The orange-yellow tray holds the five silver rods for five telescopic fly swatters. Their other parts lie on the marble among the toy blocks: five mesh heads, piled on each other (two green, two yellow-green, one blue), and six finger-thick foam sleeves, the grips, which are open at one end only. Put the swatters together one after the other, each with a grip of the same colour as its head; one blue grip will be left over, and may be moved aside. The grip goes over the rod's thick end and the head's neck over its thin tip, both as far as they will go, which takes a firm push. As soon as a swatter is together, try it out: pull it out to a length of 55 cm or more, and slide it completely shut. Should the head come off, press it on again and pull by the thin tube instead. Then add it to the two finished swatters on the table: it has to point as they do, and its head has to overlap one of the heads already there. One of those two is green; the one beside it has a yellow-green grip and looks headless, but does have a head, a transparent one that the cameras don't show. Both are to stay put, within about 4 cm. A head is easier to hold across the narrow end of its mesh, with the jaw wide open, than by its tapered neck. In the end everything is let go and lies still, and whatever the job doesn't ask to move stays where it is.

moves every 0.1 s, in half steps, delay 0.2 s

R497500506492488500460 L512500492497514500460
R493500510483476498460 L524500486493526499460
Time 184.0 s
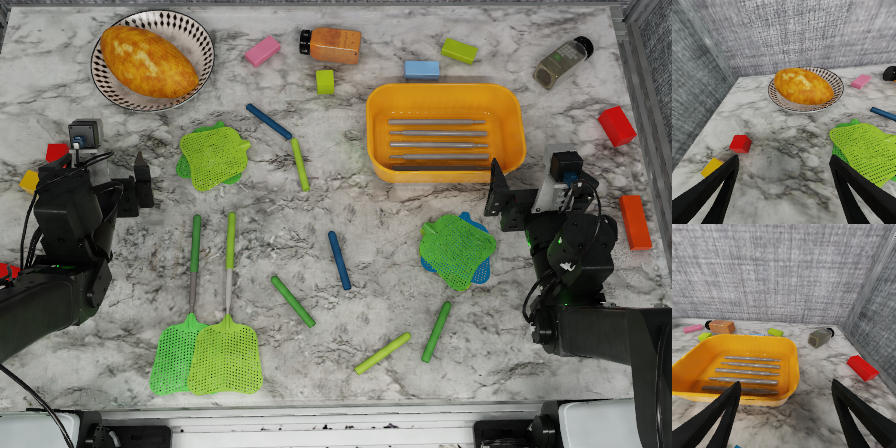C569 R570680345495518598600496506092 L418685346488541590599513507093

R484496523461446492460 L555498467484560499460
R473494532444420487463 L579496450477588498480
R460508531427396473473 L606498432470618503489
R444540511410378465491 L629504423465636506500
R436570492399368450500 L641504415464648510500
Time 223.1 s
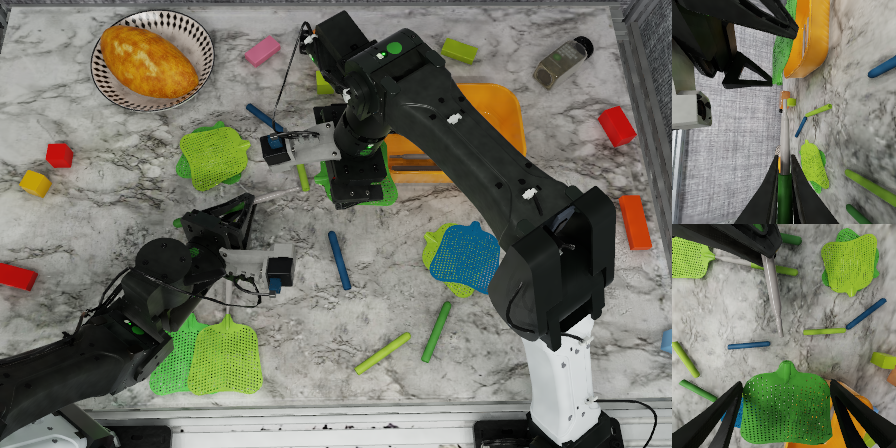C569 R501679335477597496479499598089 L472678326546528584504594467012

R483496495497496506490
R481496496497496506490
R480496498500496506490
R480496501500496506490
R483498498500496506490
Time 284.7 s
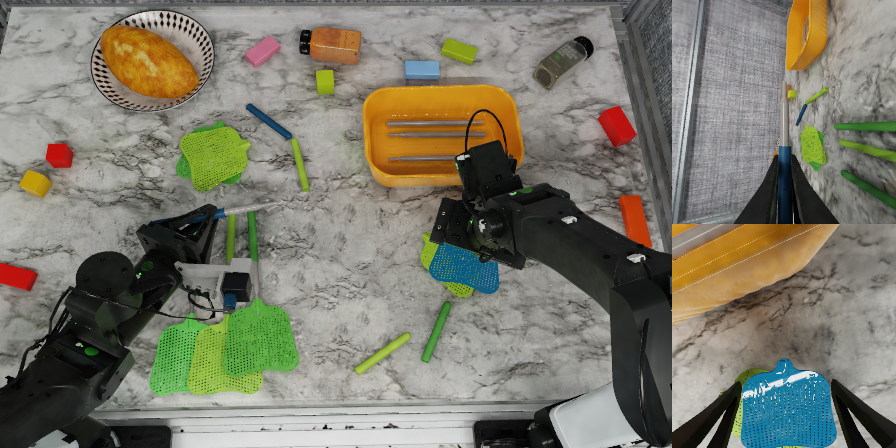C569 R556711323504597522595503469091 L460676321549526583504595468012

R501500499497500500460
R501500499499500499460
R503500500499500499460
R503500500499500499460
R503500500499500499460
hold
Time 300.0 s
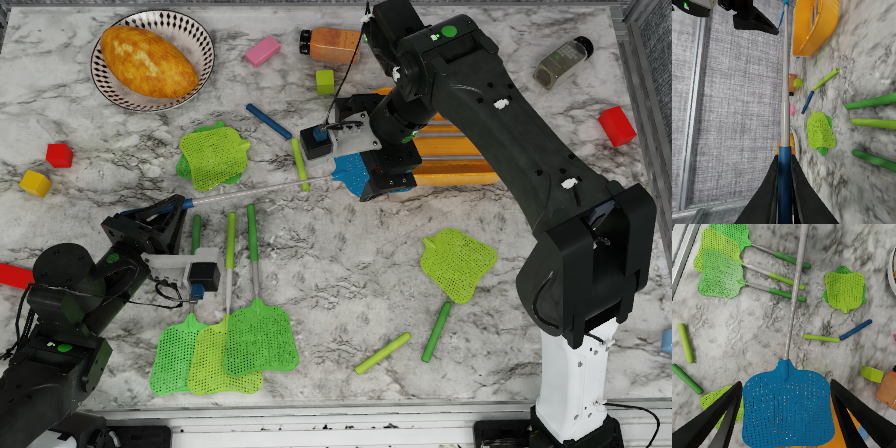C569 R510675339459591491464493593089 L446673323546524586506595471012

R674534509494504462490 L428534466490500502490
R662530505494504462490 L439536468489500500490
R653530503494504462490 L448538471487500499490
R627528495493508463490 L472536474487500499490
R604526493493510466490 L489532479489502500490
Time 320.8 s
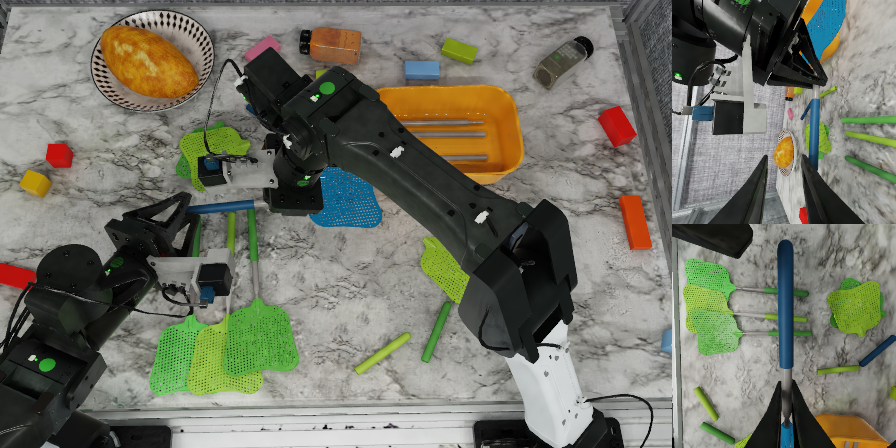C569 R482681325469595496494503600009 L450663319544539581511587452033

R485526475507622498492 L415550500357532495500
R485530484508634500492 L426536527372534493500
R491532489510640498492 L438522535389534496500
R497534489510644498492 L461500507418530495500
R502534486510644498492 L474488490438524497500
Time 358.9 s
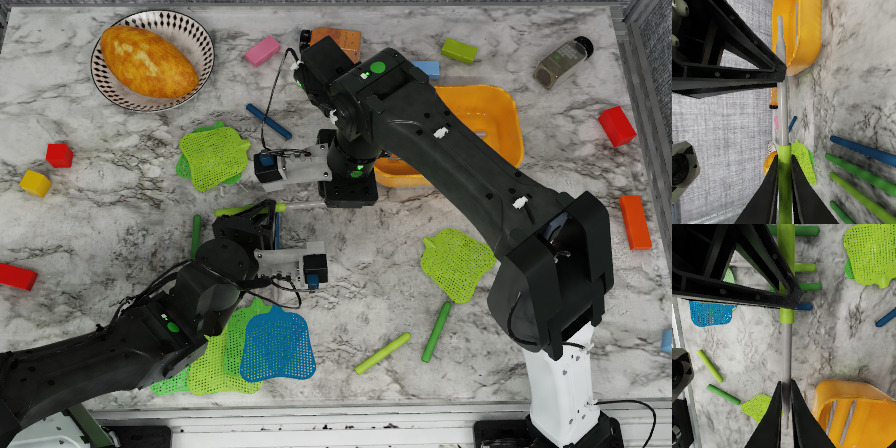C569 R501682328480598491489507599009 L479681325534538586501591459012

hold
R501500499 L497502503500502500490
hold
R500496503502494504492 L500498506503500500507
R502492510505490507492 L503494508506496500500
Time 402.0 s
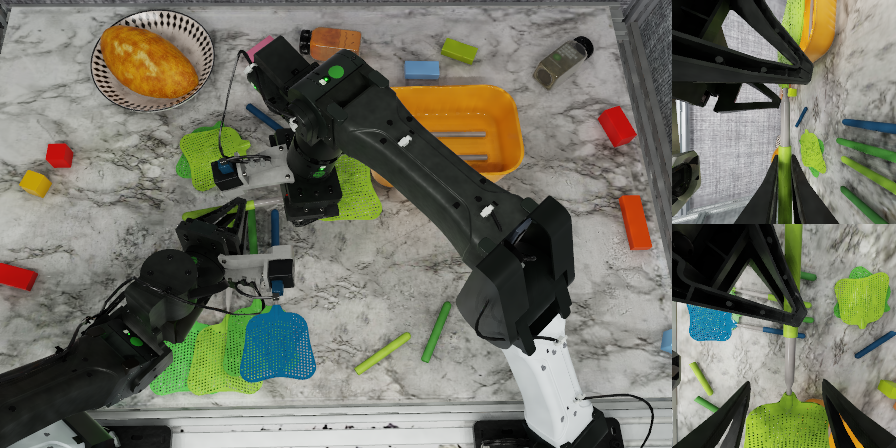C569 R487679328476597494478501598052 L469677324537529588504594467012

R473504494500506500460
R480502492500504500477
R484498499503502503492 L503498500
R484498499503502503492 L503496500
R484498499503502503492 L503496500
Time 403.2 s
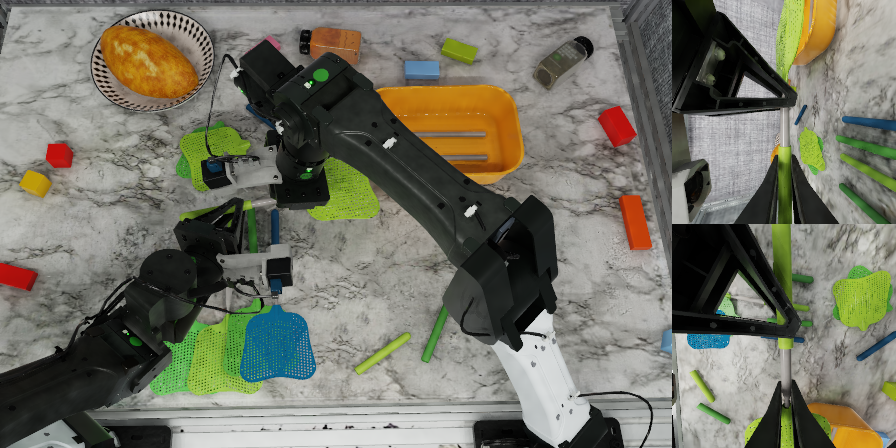C569 R484681328478597494481502598009 L468677324536530589505594467012

R490498499 L506496500
R490498499 L506496500
R490498499 L506496500
R490500499 L503496500
R490498499 L504496501
R492498500 L504496501
R492498500 L504496501
R493498499 L506496500
R493498499 L506496500
R493498499 L506496500
R493498499 L506496500
R493498499 L506496500
R493498499 L506496500
R493498499 L506496500
R493498499 L506496500500502497523
R493498499 L506496500500502497523
R496498499 L503498500500502497518
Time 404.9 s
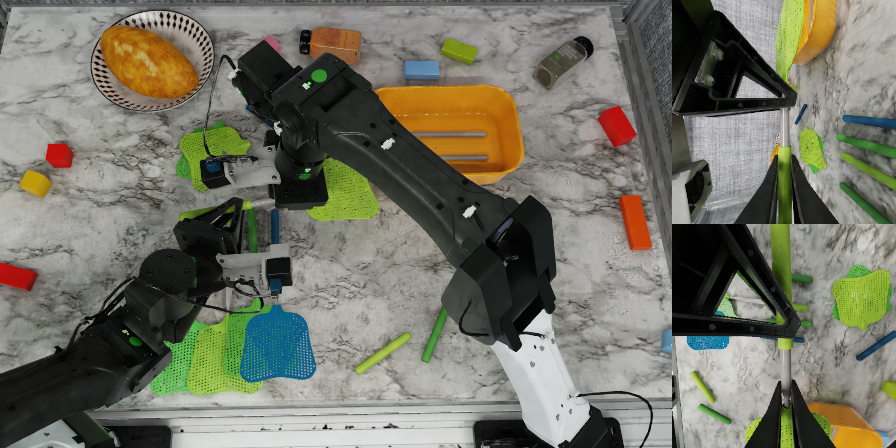C569 R484681328477597495483502599009 L468677324536530589504594467016

R524500501500496494492 L490502505
R537504507500498489492 L486504506499494501500
R540504510500500489492 L487506505499494501500
R536504506500498489492 L483502492
R524502501501498493492 L478498480
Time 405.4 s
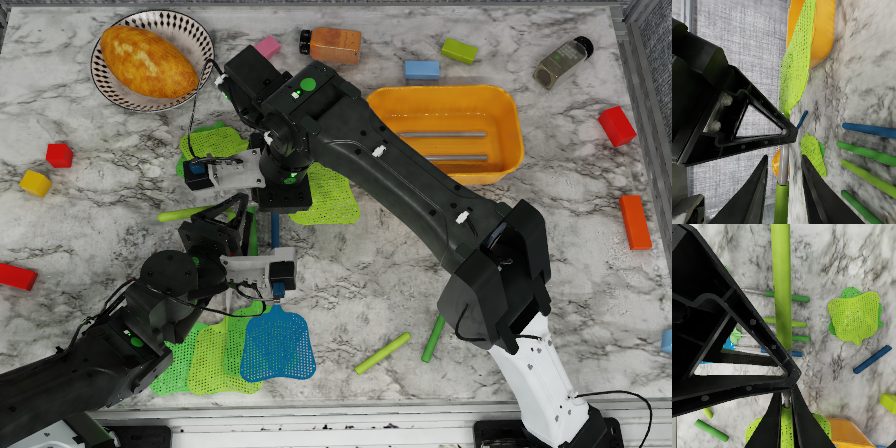C569 R479680328472596494483501598009 L470676323540528587504594468033

R513500498501498496492 L463490452490496499500
R506500497 L445494430480498501500
R497502492500512497492 L419502425449502499500
R488504486500524497492 L403526429418506500500
R468506476501556499492 L386550446386512506500
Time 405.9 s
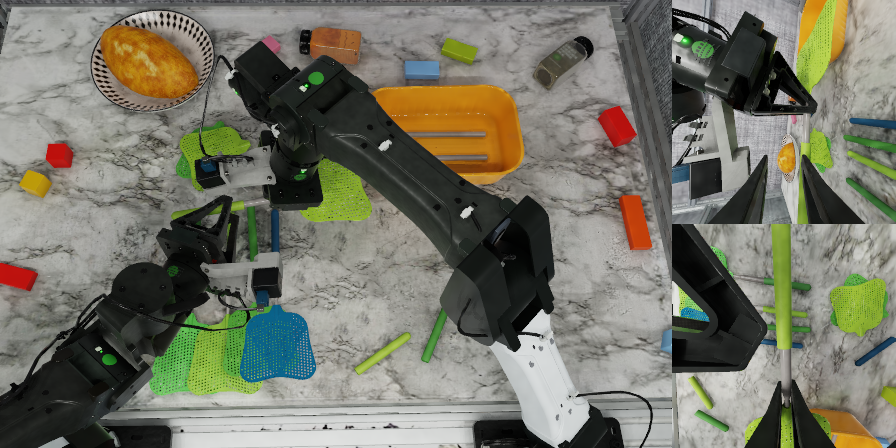C569 R482682328476597494482502598009 L464665316541523588511595469033

R445504465504584501492 L392564443364524505500
R426496459509608505492 L398580460359532502500
R417490464512626508492 L408578472363538495500
R417492472513638509492 L418560495379540489500
R421498476512646508492 L425540507398540487500
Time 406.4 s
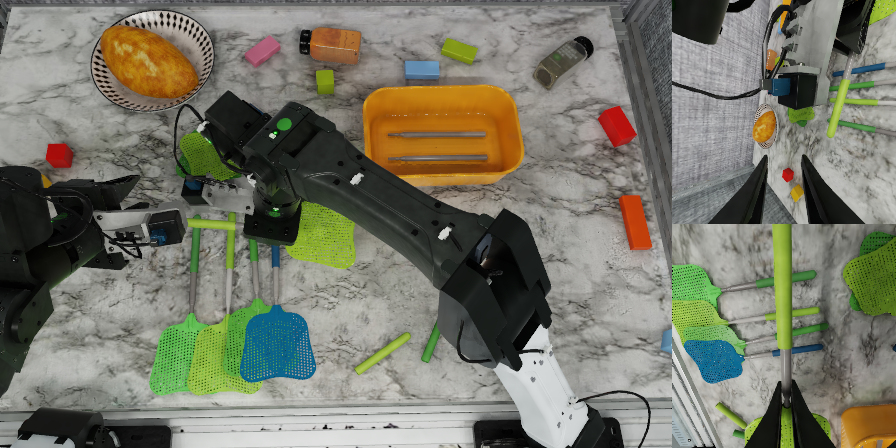C569 R476689317484599501524503597009 L433663325534572561513560421033

R424508476507650507492 L431512515415538489500
R424520476506650505492 L429500521420532492500
R441542475501640501492 L449502496439526495500
R465556473500630497492 L468506467452520499500
R489564482500602494492 L495504435462514497500
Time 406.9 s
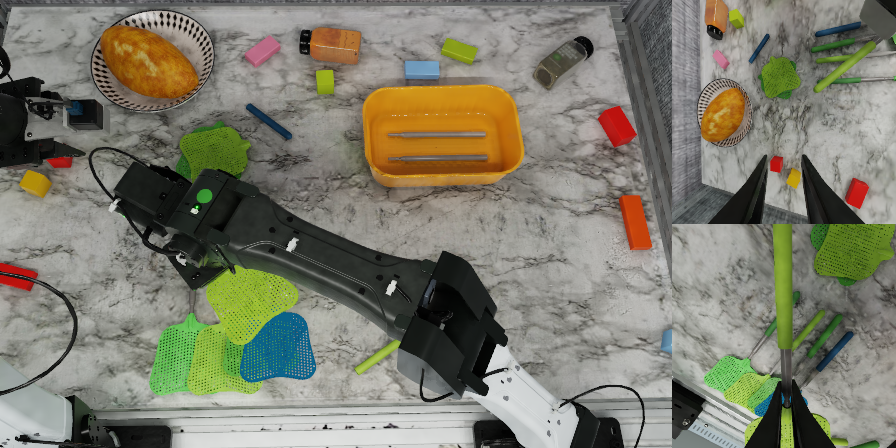C569 R458690308488598517586502551009 L413667347540590519500521402033

R504568493501580496492 L506496438473510497500
R513556501503554494492 L509504446476506494500
R507544507506536497492 L508506453479504494500
R502532510506524500492 L510506457480504495500
R499528510506516500492 L508506459480504495500
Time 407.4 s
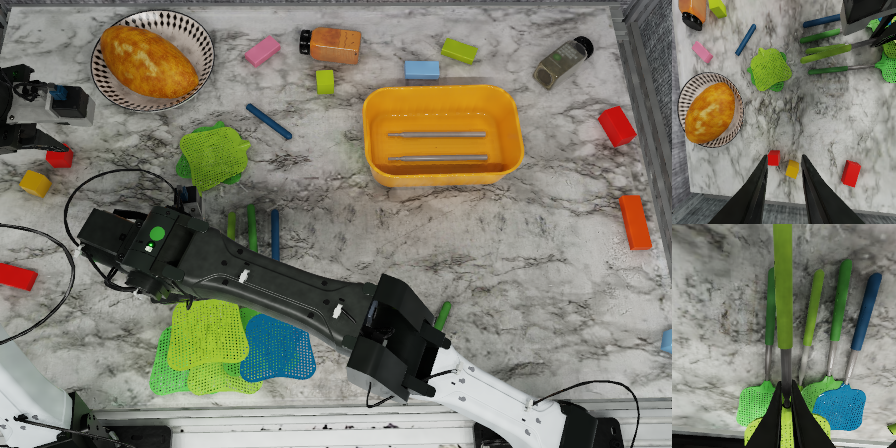C569 R456699304498599517600500509009 L411666344539591510495513401033

R496518510507510501492 L509506464483502495500
R493510510509508503492 L507504471486502495500
R496508510507506501492 L505506480490500496500
R495502512507506501492 L504506487491500497500
R495500509507504501492 L504506493
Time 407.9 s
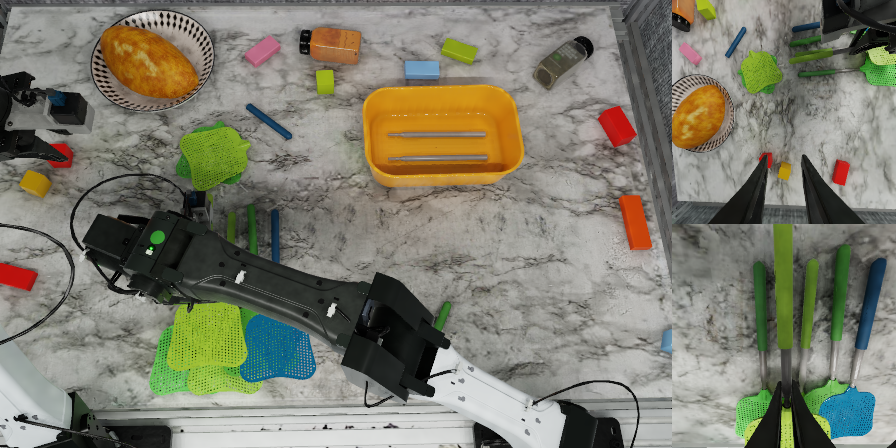C569 R457703304500599517600499505009 L412666339541591503494507400033

R495500506504504501492 L503504497
R494502503
R496502502
R499504499
R501508496
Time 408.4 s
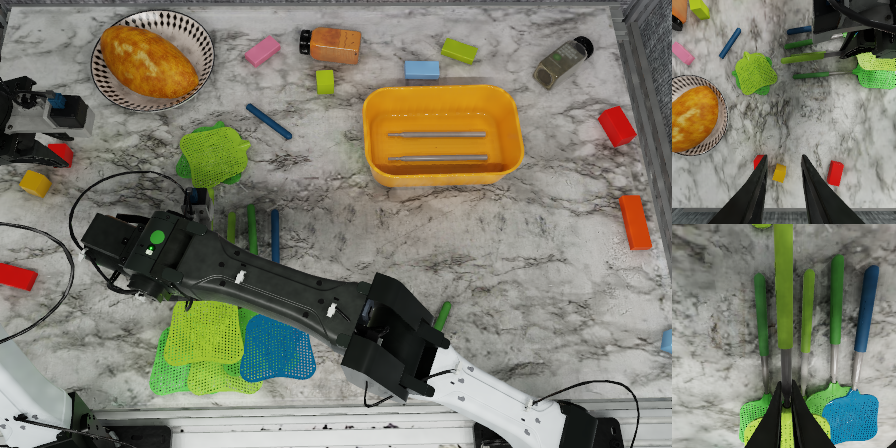C569 R456702305499598520600500502009 L412667338541591501494504400033

R501506496
R501502496
hold
hold
hold
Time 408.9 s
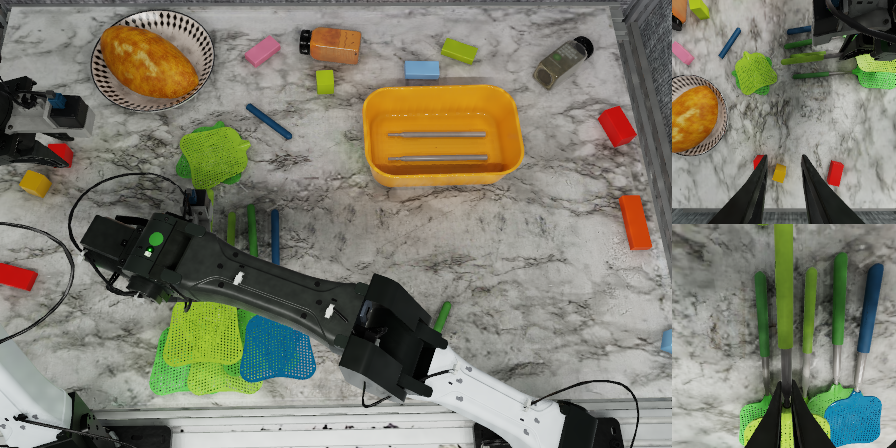C569 R456703305500598520600499502009 L412667338541591501494504400033

R503512500
R503524500
R503540500
R500544500
R493528505503498506492
R489512506503498508492
R500500500500500500492
R500500500
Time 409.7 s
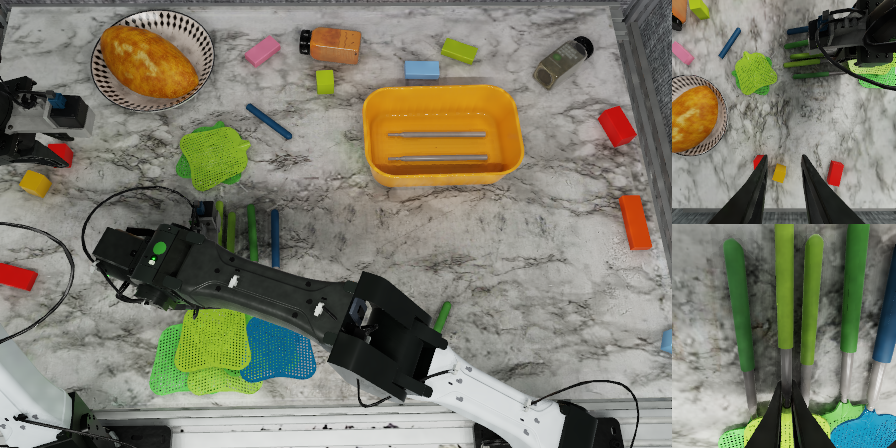C569 R458711304504598519600496502009 L412667338541591501494504400033

hold
hold
R506504497
R504504498
R504504498
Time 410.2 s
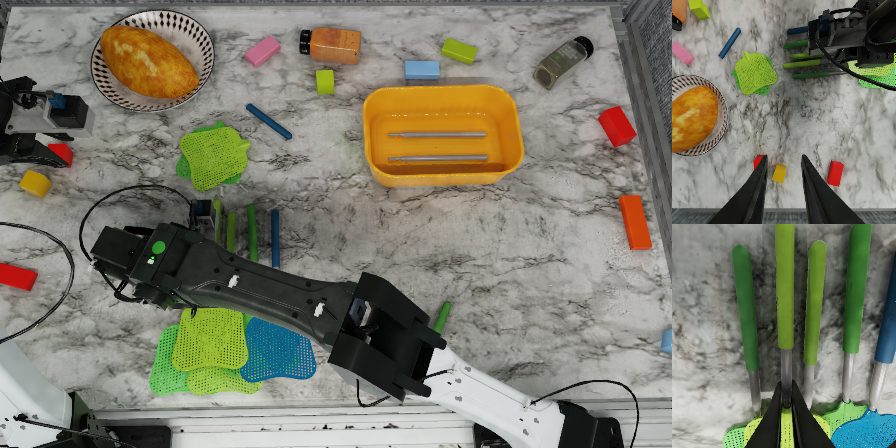C569 R457711304503598519600496502008 L412667338541591501494504400033

R503504500
hold
hold
R500502500500500500514
R500502500500500500509
R500502500500500500507
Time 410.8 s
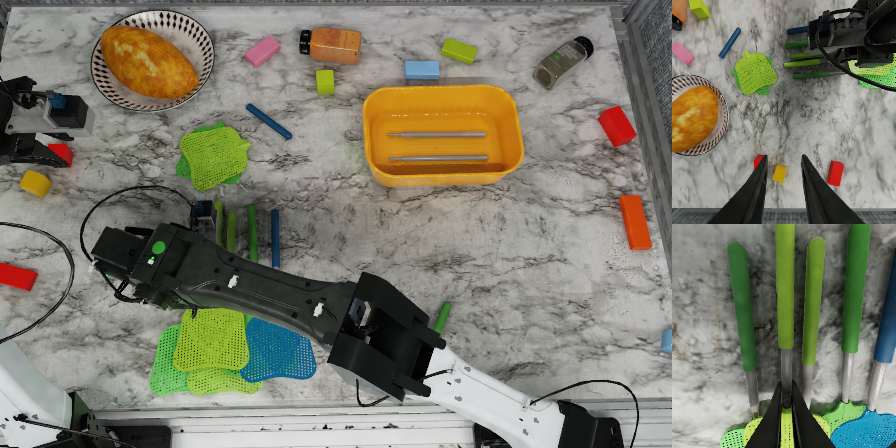C569 R458711304504598519600495502010 L412667339541591501494504400033

hold
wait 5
R501482499
R501462499
R520426508501492501500
R536398520501484501500
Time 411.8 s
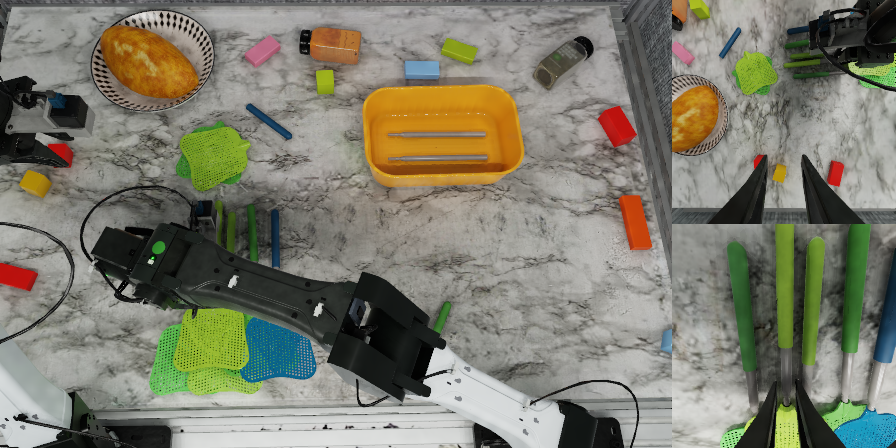C569 R458710304505598518600495502018 L412667339541591501494504400033

R582398544504464504500
R607388570509448514500
R630396596512436522500
R609406615516424536500
R598426612516414539500
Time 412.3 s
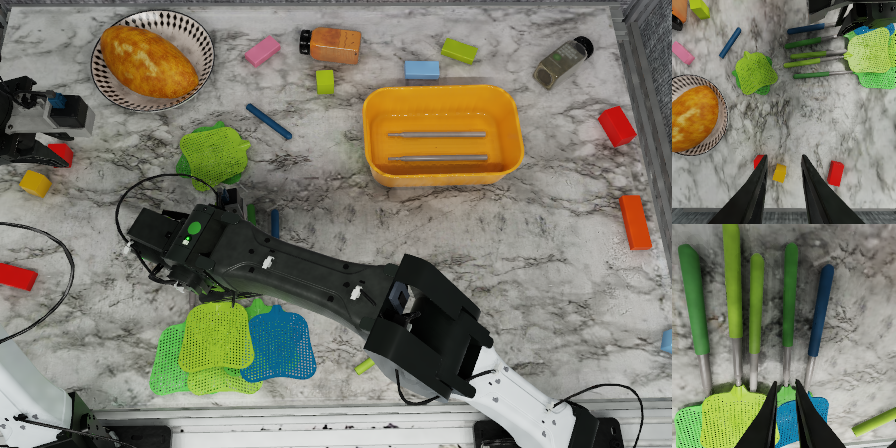C569 R479700310507598517597490520018 L412667339541591501494504400033

R594440604514408535500
R594442598514404535500
R597438595514402535500
R602436590513400536500
R607434585511398535500
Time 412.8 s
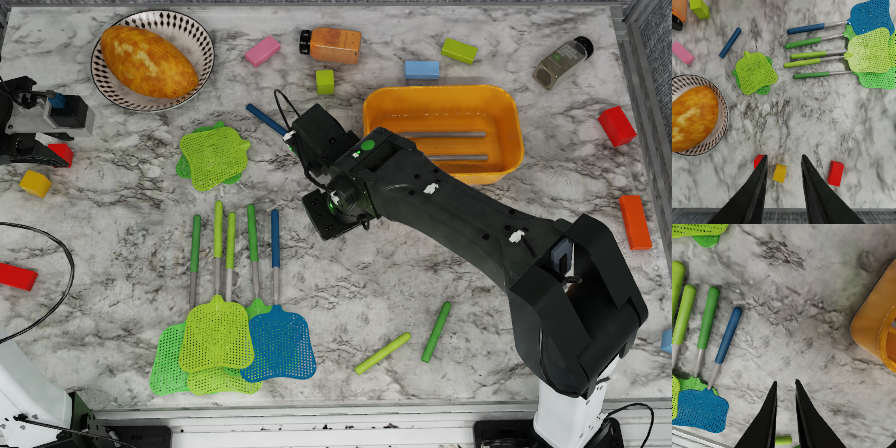C569 R509694332486598515582503557018 L412667339541591501494504400033

R608434578510398534500
R606436577507398534500
R604464564501398531500
R606486544493402529500
R587524521490412526500
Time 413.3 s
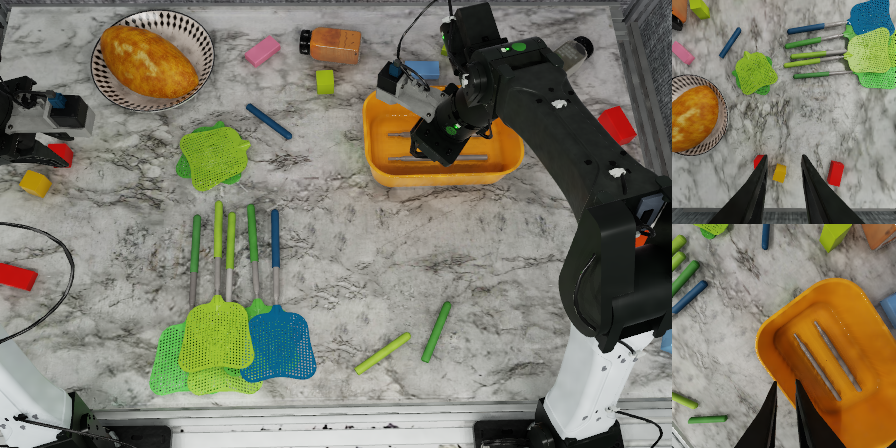C569 R538686356467594508545508589018 L412667339541591501494504400033

R570548504488422525500
R538552483488440522500
R513540480491454522500
R495508476494470519500
R488482486501482517500
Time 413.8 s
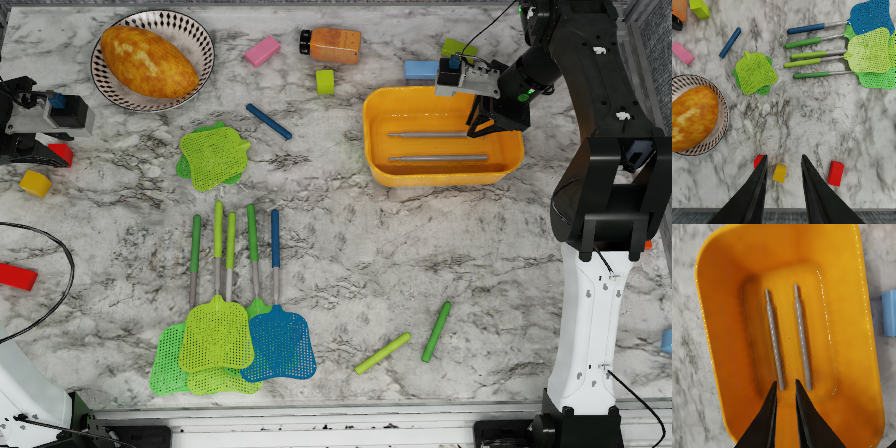C569 R556700364462592487507517598018 L412667339541591501494504400033

R485472489502490515500
R484474491501496514500
R484474491501498514500
R486474492499498513500
R488476492499498510500
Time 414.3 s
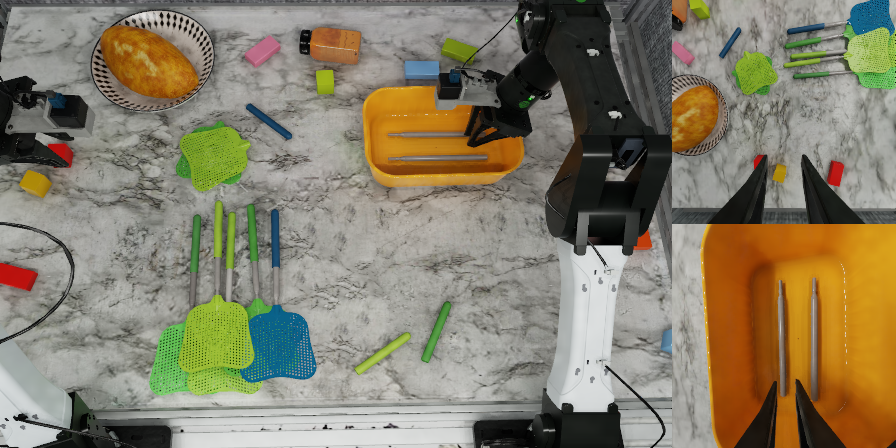C569 R555701363461591484499517599018 L412667339541591501494504400033

R491478495500500508500
R496484499
R500486500
R503490500
R504490501
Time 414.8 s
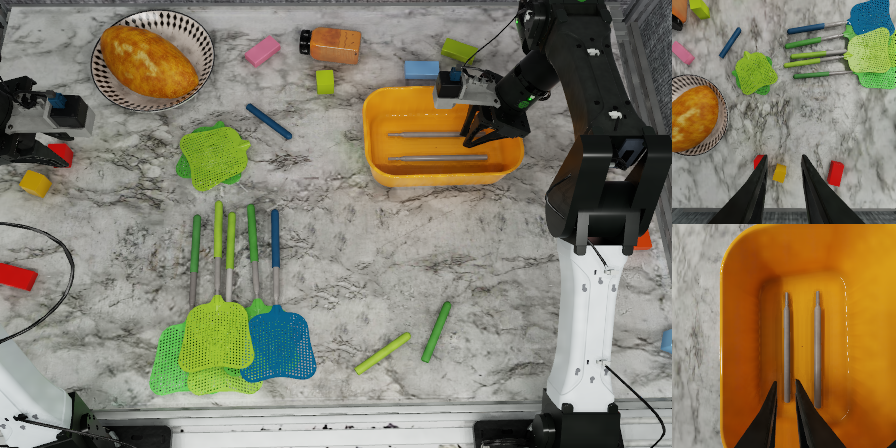C569 R553699362456588482497518598018 L412667339541591501494504400033

R504490501
R503492500
R501496501
hold
R501504499
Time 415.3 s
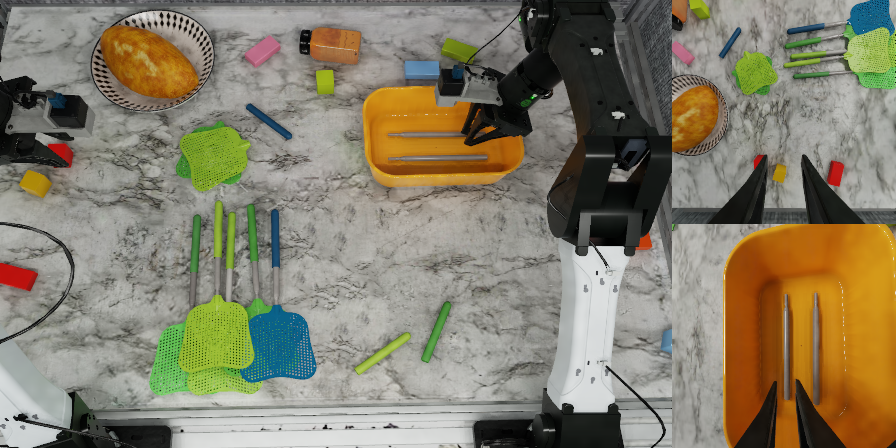C569 R554697362456588484498517599018 L412667339541591501494504400033

R501506499
R500506500
hold
hold
hold
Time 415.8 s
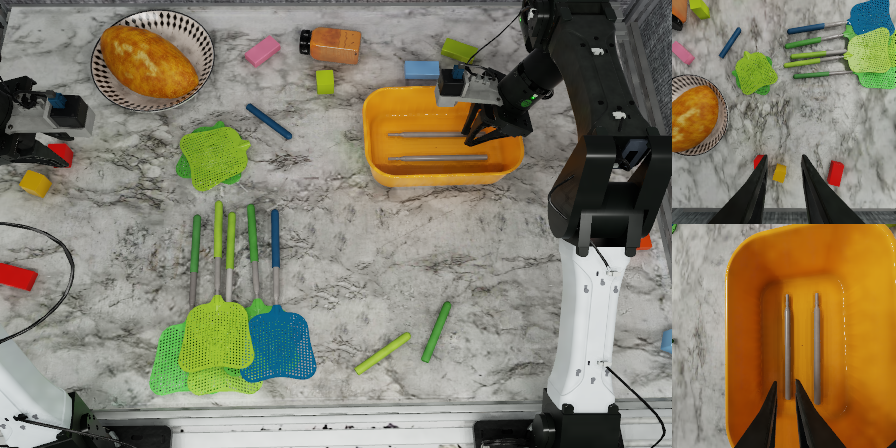C569 R554698362456588483498518598018 L412667339541591501494504400033

R499512501500500497506
R497522500500500497506
R491544497
R487558499501502499500
R487556505504504498500
R485548513508502497500
R482534516510502498500
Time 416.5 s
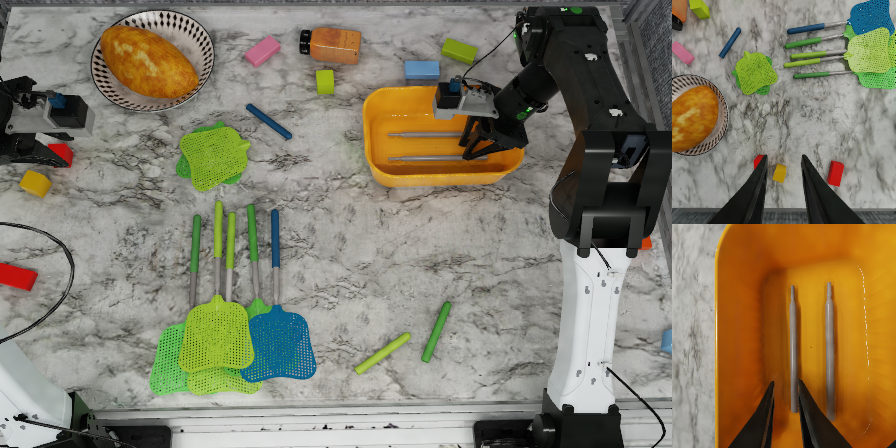C569 R554706359456587479499523597023 L412667339541591501494504400033

R482528516510500498500
R485524510507500498500
R488520510507500498500
R489520509
R489520509
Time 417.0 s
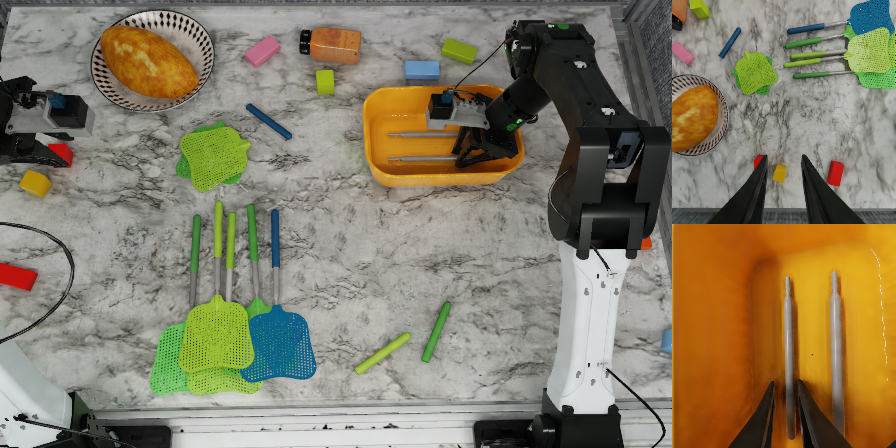C569 R552710359456588482500520598023 L412667339541591501494504400033

R489520509
R490518507
R490518507
R492520506
R493518505
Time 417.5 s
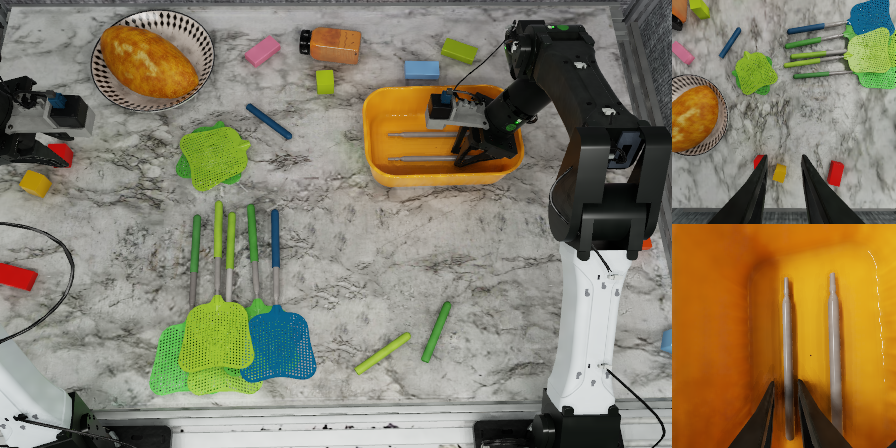C569 R552710360456588483500519598023 L412667339541591501494504400033

R496518502
R497518500
R499518499
R501518499
R501518499
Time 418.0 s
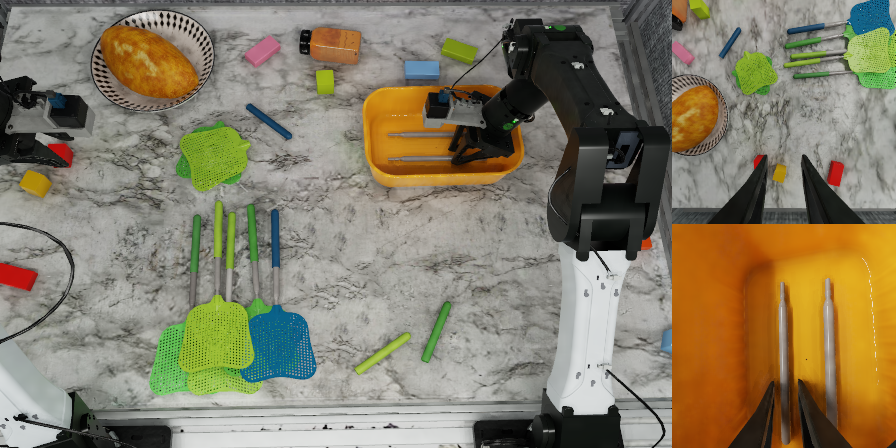C569 R551710361455588485500517599023 L412667339541591501494504400033

R501518499
R501516499
R501516499
R501516499
R501516499
R501516499
R501516499497500497477 L500500500500500500516
R501516499497500497477 L500500500500500500516
R501514493494500497492 L500500500500500500509
R503514491494500497492
R504514493494500497492
R504514493
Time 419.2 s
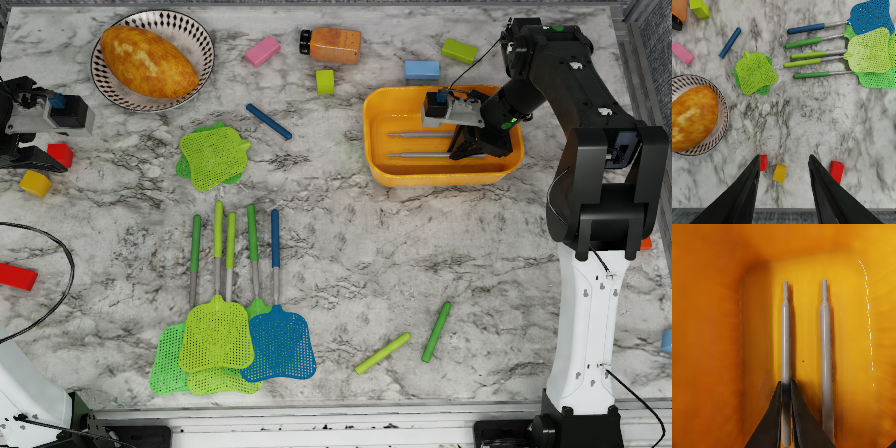C569 R551711362456589486500515599009 L412667339541591501494504400049

R504514493
R503512491
R501492493500500500492
R501472493503500500492
R503422494514502499492
R501370496525504499492
R481336491542506498492
R457308499562508503492
R408328491581508504492
R371366489594510505492
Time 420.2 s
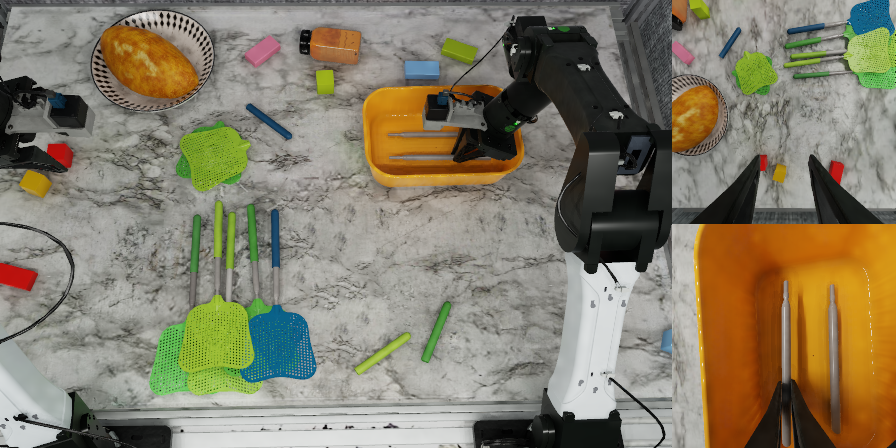C569 R549700356460591493502508600009 L412667339541591501494504400049

R344406486599512505492
R334418502605516507492
R337410520611520510492 L520500499501502501500
R337394529617524513492 L540500499500504503500
R337380529617526515492 L590498497500510506500
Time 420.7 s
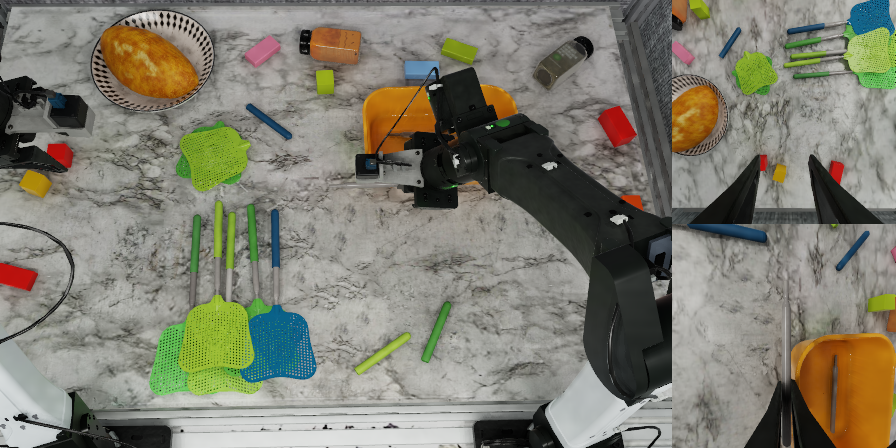C569 R520695339466589531496466594009 L412667339541591501494504400049

R338372522617526518492 L634488496503514508500
R344370519613526520492 L664480494507516510500
R351382514607528520492 L670474494509514511500
R375396520587526518492 L639488498510506510500
R387386531573524521492 L610504502509500508500
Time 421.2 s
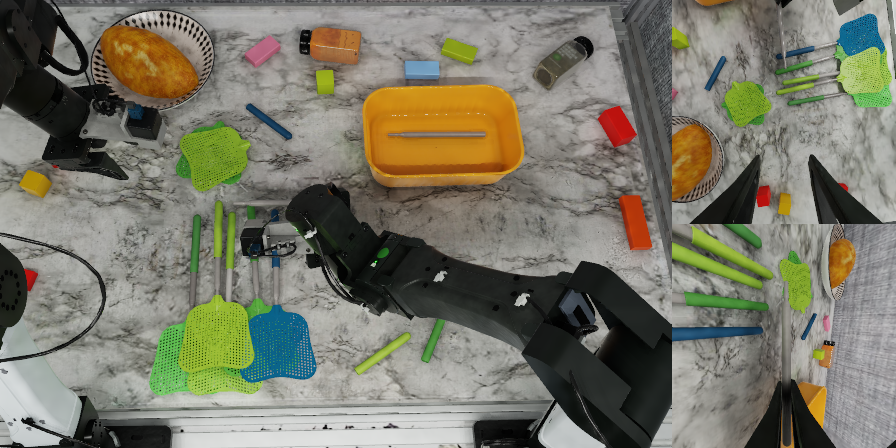C569 R485692331469558575492420559009 L439670337537593492479500402049

R414368546553520528492 L564524505509496505500
R441368549539516531492 L533532509510492504500
R470388538526512527492 L515528511510492501500
R484410529518508522492 L510512512513494501500
R490424523515506519492 L510492515515498498500
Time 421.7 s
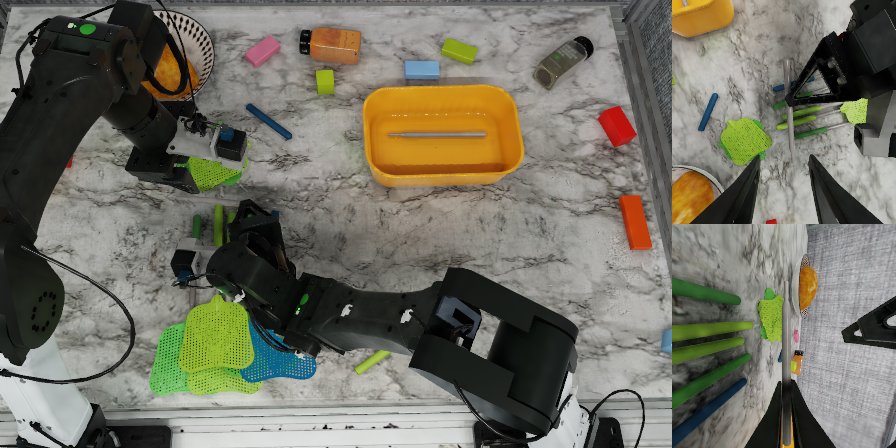C569 R470687332474537589496407537009 L454678335532594489478496403049

R490426523513504518492 L509484511514500497500
R488424522512502519492 L506478508513500498500
R485424522512500519492 L506476505510500498500
R485428516512500519492 L504476504510500498500
R489440512508500515492 L504476504510500498500
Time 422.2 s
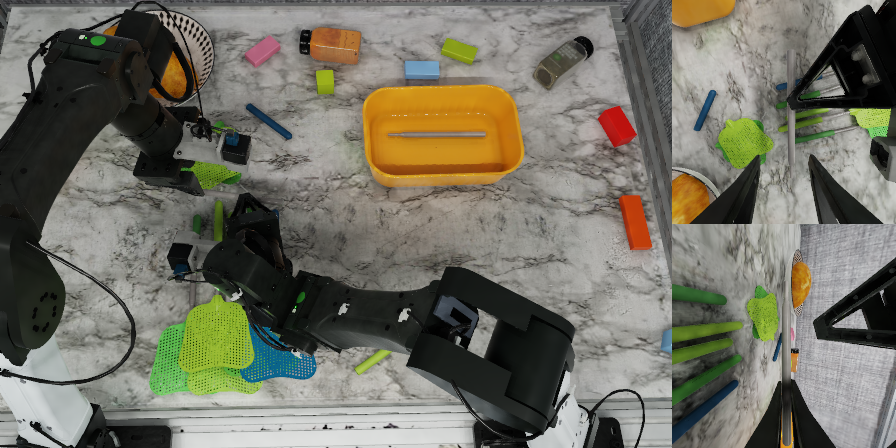C569 R469685333475534591498406535009 L455680336532594492479499402049

R497456509506500511492 L503478503510500498500
R500466506505500507492 L503484500
R501478501 L503496500
R500492497 L500504500
L500506500
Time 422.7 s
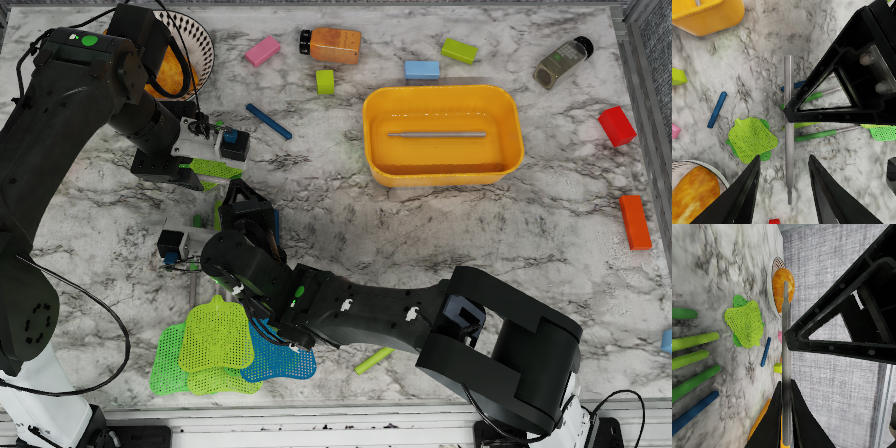C569 R468678335473528592504405530009 L455676336534594497479504402049

R500506497 L499506499
R500508497 L500506500
R500508497 L500506500
R500506497 L500504500
R501506499 L500504500
R501506499 L500504500
R501506499 L500504500
R501506499 L500504500
R501506499 L496508499497500500460
R501506499 L494512497497500500460
R501506499 L493514496497500500469
